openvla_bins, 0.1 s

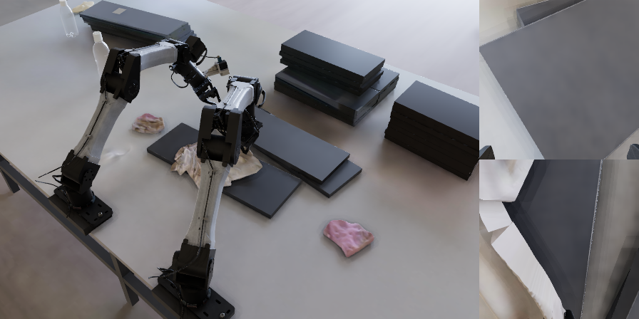R 20 -31 1331, 2 69 72, 56 -60 56, 9. L -85 -214 1493, 60 59 53, 27 47 -84, 95. Camera 937, 0 -74 -67

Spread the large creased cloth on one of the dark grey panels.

130 129 131 128 128 128 0 128 128 128 128 128 128 255
